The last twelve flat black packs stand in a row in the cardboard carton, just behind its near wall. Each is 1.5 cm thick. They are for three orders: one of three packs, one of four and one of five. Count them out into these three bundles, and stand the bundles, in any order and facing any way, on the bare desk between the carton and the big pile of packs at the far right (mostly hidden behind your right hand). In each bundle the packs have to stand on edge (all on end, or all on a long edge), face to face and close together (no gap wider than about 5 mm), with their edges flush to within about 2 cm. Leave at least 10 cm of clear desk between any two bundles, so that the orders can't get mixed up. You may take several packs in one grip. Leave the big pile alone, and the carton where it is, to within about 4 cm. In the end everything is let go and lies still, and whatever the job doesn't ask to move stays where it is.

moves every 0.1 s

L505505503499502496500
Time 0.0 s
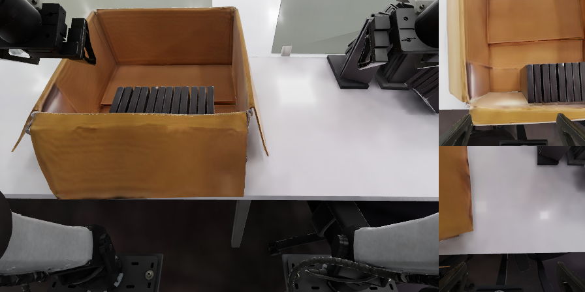C552 R574564340503589546600498498093 L436564343501588547600500497093

L509510506498504492500
L517518512496507486500
L522524516495509481500
L527529520495511476500
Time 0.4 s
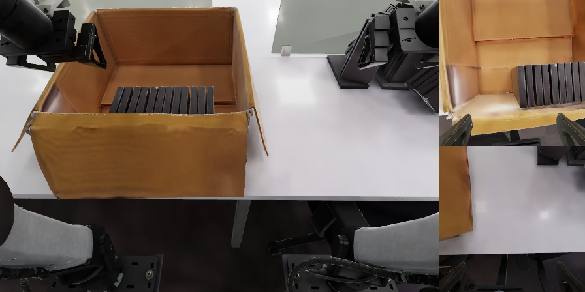C552 R574564340503589546600498498093 L440570346514590542599488493093

L531532521495513473500
L531532520497512473500
L530531519498512475500
L524527514500509480500
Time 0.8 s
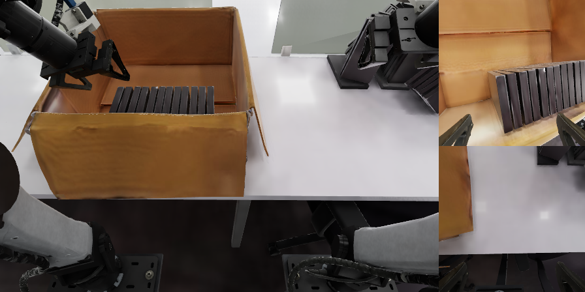C552 R574564340503589546600498498093 L448582351538586533592464487093

L518523511502507485500
L511512507503505490500
L507503505503503494500
L504497504503502496500
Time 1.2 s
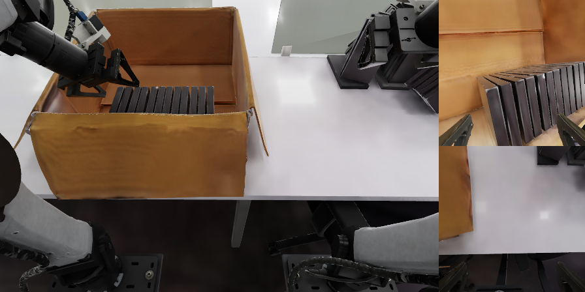C552 R574564340503589546600498498093 L450587353546583532589457484093

L504498502502502497500
L504498500501502497500
L504499499500502497500
L503499498500502497500
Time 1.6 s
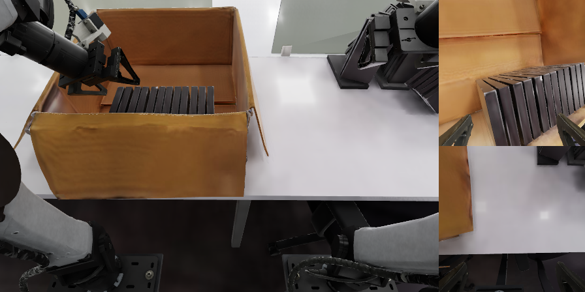C552 R574564340503589546600498498093 L451586354547581533588456482093

L502500498
L501501498
L501502498
L500502498
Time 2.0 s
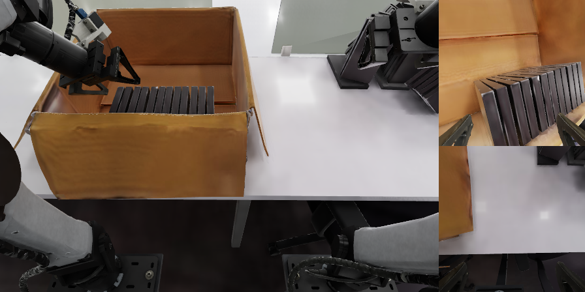C552 R574564340503589546600498498093 L451586353549581533587455481093

L500502498
hold
hold
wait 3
L499507499
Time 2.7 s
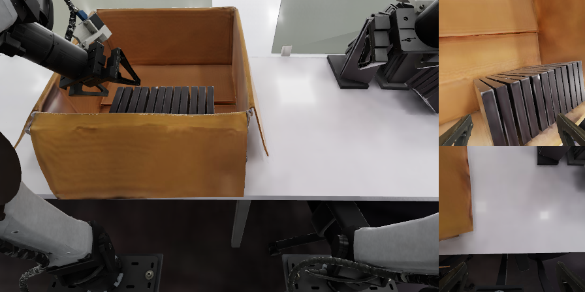C552 R574564340503589546600498498093 L451587353549581532587454481093

L498512498
L497515498
L497510501
L498505503504500502500
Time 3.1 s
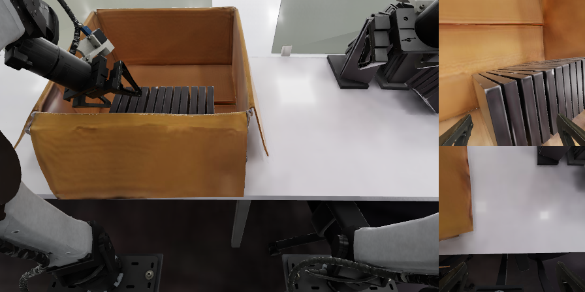C552 R574564340503589546600498498093 L451593351550582529587453484093

L498502504505500502500
L498501504505500502500
L499501504505500502500
L500499504505500502500
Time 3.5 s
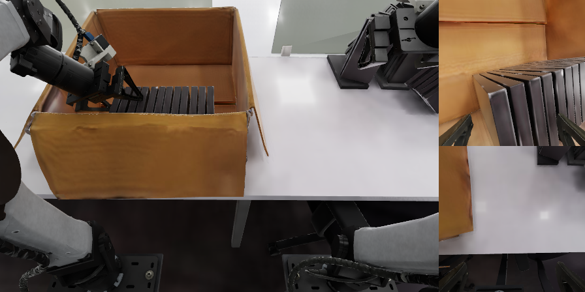C552 R574564340503589546600498498093 L451596351550582529587453484093

L501498503505500502500
L501496503505500502500
L501494503504500501500
L500494503504500501500
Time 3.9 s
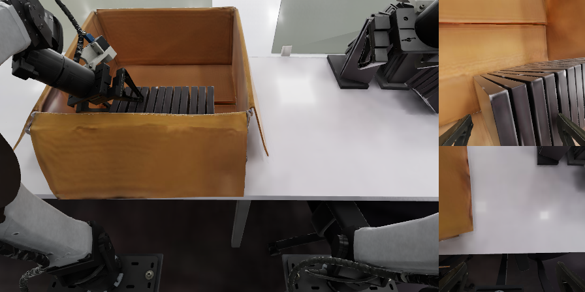C552 R574564340503589546600498498093 L451596351550581530587453483093

L501495503503500501500
L501495503503500501500
L501495502503500501500
L500495502503500501500
L500495501
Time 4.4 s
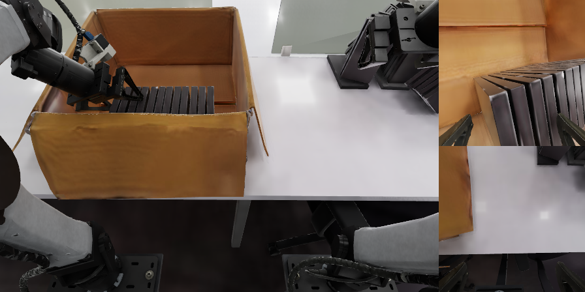C552 R574564340503589546600498498093 L451596352549581532587454482093

L500497501
hold
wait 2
L504502500
L508504500
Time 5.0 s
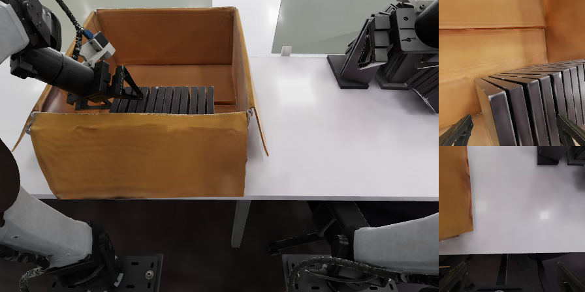C552 R574564340503589546600498498093 L451595352549581533587454481093

L507504500
L506505499
L503506500
L504508500
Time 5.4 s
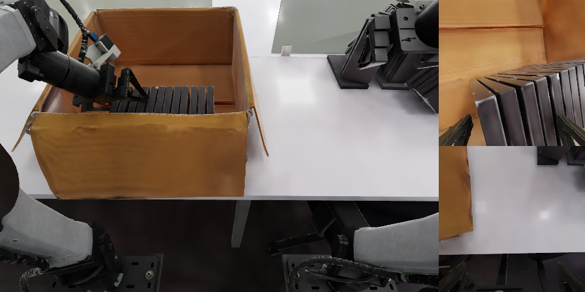C552 R574564340503589546600498498093 L454596352550580533587454481093

L504508501
L502508502
L500509502
L498510502
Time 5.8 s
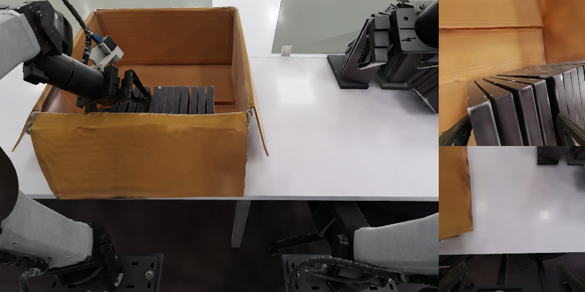C552 R574564340503589546600498498093 L455597352550580533586454481093

L497510502
L497509501
L498508501
L498507500
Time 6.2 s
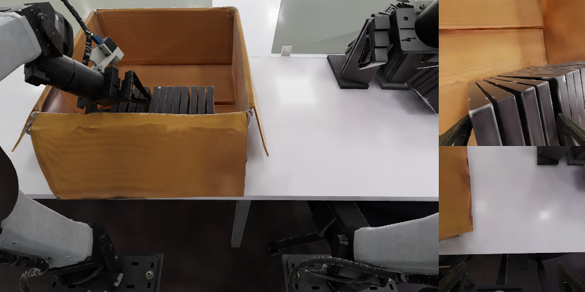C552 R574564340503589546600498498093 L454598353550580534587454481093

L498507500
L498507500
L498507500
L498506500
L499505500
L499504500
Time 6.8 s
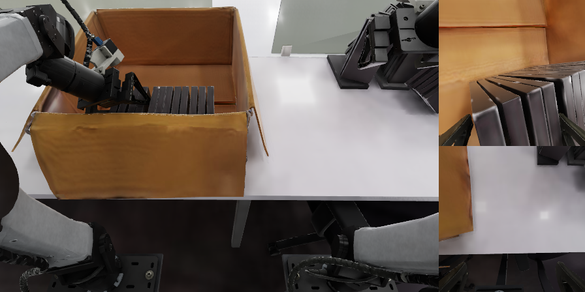C552 R574564340503589546600498498093 L454599353549581533587454481093

L500502500
hold
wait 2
R504500500 L499500500500498504500
R507500500 L498501501500497508500
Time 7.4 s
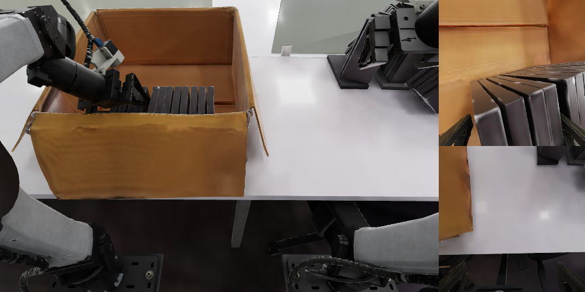C552 R575564340503589546600498497093 L454600353548582532588456482093

R514500500 L496500501500495511494
R517500500 L495498502501494514494
R521500501 L493495501502492516494
R522499502500497501500 L492494501502492517500
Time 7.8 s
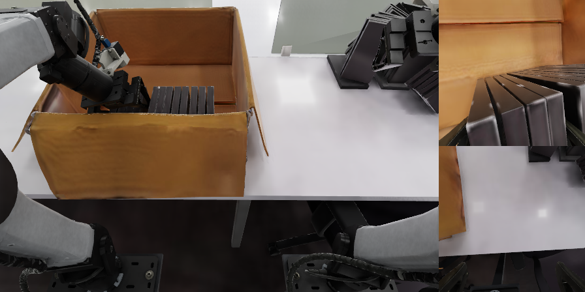C552 R581565339505589545600497494093 L454601353537587532593465486087

R520497502501496501500 L491494501503491517500
R517497502501495501500 L490495502502491517500
R512497501501495501500 L490495502503491517500
R508498501501495501500 L489494502503491517500
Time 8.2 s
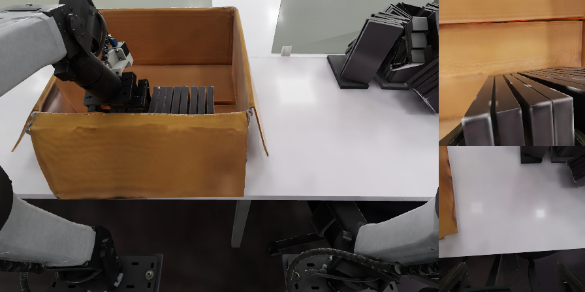C552 R589564339506589546600496494093 L453602353519592533598483491086

R502498501500495502500 L489492502503491516500
R499498500500496502500 L490491502504491515500
R497498501500497502500 L494490502504492512485
R496499499500497502500 L498490503504494509485
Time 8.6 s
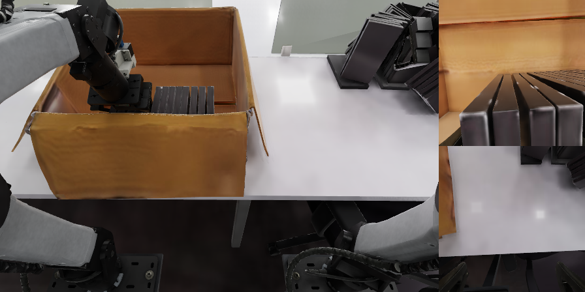C552 R590564339505589546600496496093 L453603353506594534600495496079

R496499499500498502500 L501489503504495505480
R496499499500498502500 L502489503504496503488
R497499499 L501489503504497502460
R498499500 L500489503504498501460
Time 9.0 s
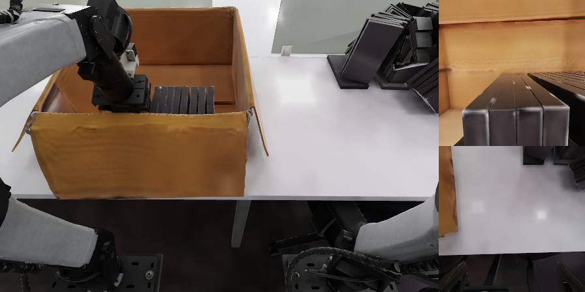C552 R589564339504589546600497497093 L454603353502594534600499498059

L499490503503498501460
L499490503503498501460
L499490503503498501460
L498478504504498501490
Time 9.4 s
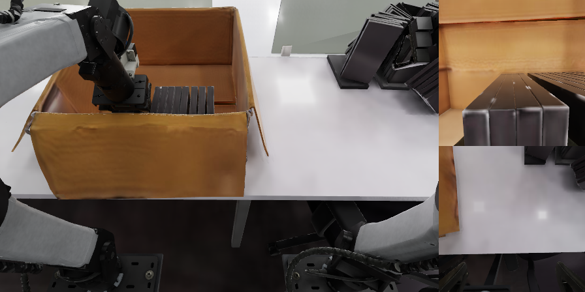C552 R589564339503589546600498498093 L454603353501594534600499499059

L498467505504499501490
L497449510506500501490
L496438514508501501490
L494432520511502503490
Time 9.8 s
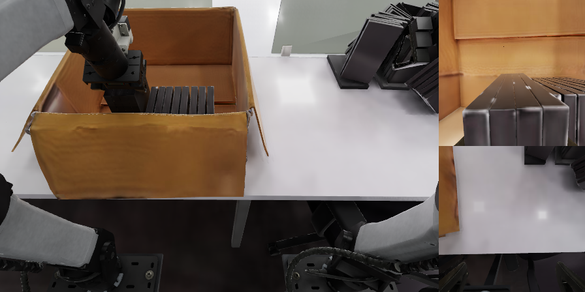C552 R589564339503589546600498498093 L454587356501591541600499500059

L491430524513503504490
L492432529516504506490
L493434533519505506490
L505436531521507505490
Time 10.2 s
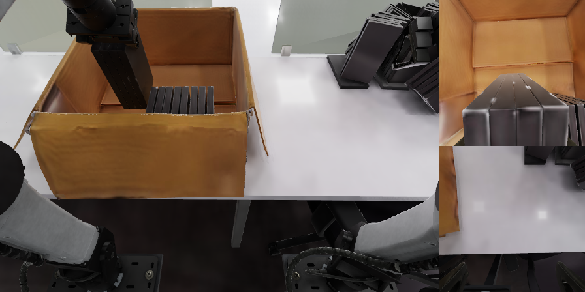C552 R589564339503589546600498498093 L454567365500583555600502497059

L516437528523509504490
L537441514520512501490
L555444503518514499490
L566450491514515496490
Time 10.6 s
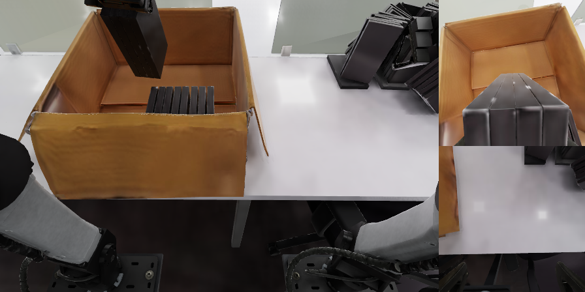C552 R589564339503589546600498498093 L467551368508574567599504484059

L567458482510513495490
L565466476506511494490
L564472474504509494490
L565475473503508493490
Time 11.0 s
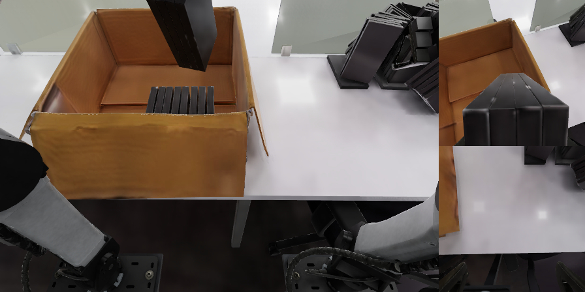C552 R589564339503589546600498498093 L491542358523570567594501467059

L564478472503508493490
L565481473503507492490
L565483474504507492490
L566492477503507492490
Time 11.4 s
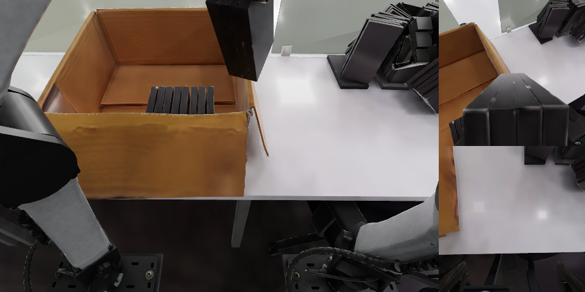C552 R589564339503589546600498498093 L512539348535569563589496455058

L567501480502507493490
L561519488498505496490
L558530495496504498490
L548542502493502502490
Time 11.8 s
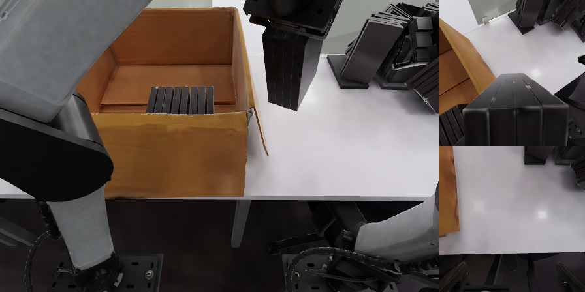C552 R589564339503589546600498498093 L533550339539575554584495446058

L542552505490502505490
L535560506488502507490
L531565504487503509490
L526567502487503509490
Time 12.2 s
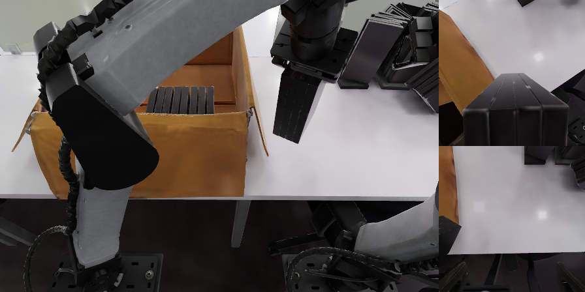C552 R589564339503589546600498498093 L542571340529586541584498445058

L525567502488503509490
L520563502490503508490
L518557503492502506490
L513544502495502503490
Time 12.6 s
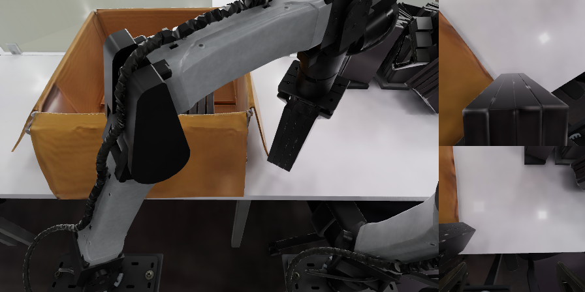C552 R589564339503589546600498498093 L546592340518594530583502444058

L511533503
L509517503
L508505503501501496490
L508496503502501496490
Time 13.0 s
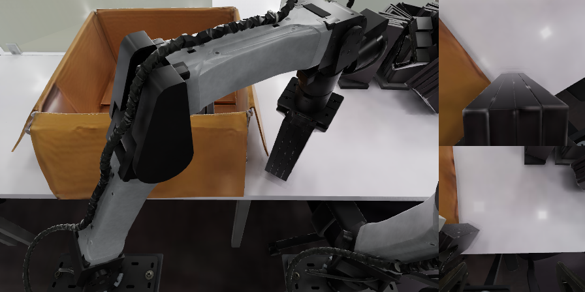C552 R589564339503589546600498498093 L547600340516595527582502443058

L506495503502501496490
L504495502501501497490
L504496501
L502495501
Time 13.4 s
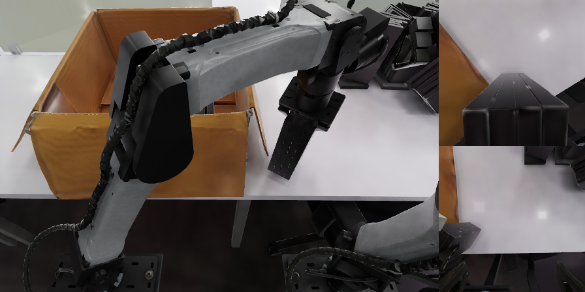C552 R589564339503589546600498498093 L548600340518594528582501443058

L501496501
L501496500
L500496500
L499497500
L499497500
L499497500
L499497500
L499497500
L499497500
L499497500
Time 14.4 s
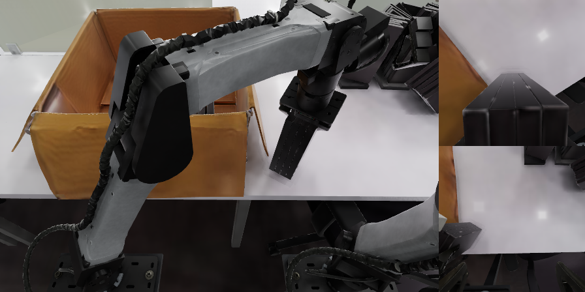C552 R589564339503589546600498498093 L549599340519594528582500443058

L499498500
hold
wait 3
L500502500
L500504500
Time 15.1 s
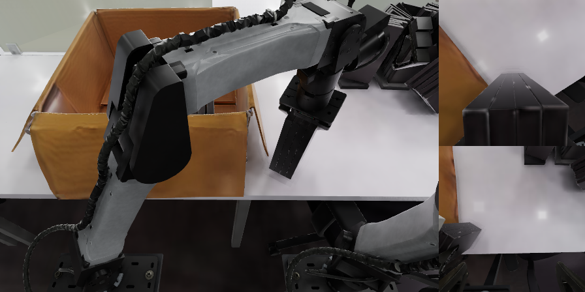C552 R589564339503589546600498498093 L548599340519594528582500443058

L500506500
L501506501
L502504501
L502503501
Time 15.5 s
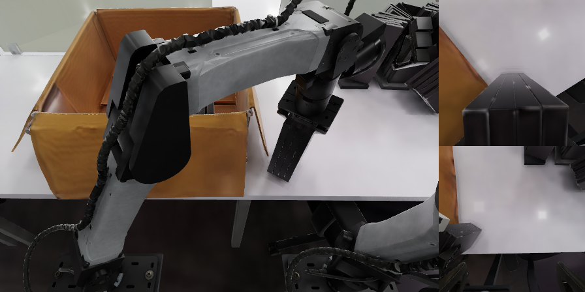C552 R589564339503589546600498498093 L548602340518594528582501443058

L502503501
L501503501
L502503501
L502503501
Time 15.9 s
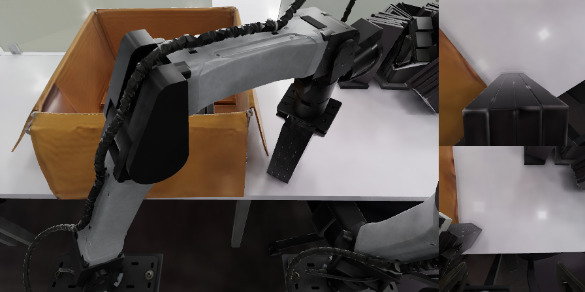C552 R589564339503589546600498498093 L548604340518594528582501443058

L502503501
L501503502
L501505502
L502507501
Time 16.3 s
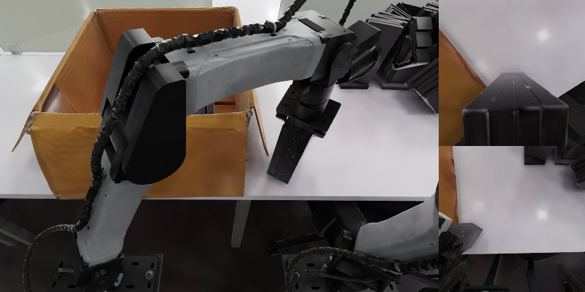C552 R589564339503589546600498498093 L548604340519594528582500443058

L502509501
L500500500
hold
hold
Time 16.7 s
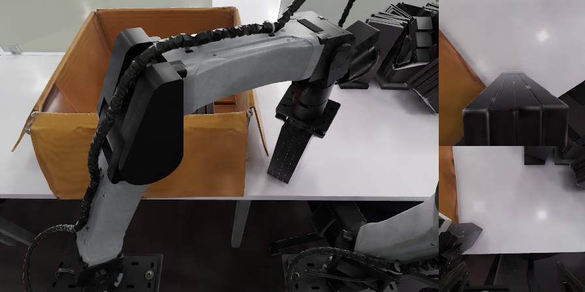C552 R589564339503589546600498498093 L548604340520594528582500443058

hold
L500500500500500500526
L500500500500500500526
L500500500500500500523
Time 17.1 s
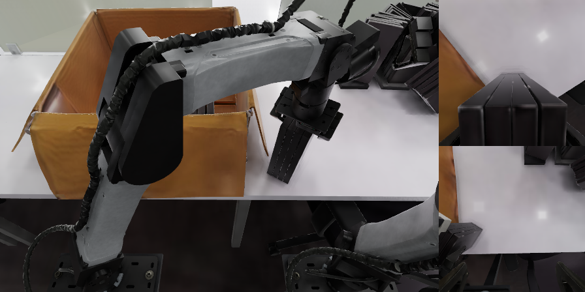C552 R589564339503589546600498498093 L548604340520594529582500443083

hold
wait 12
L500489499
L500478499
L495462496499497500495
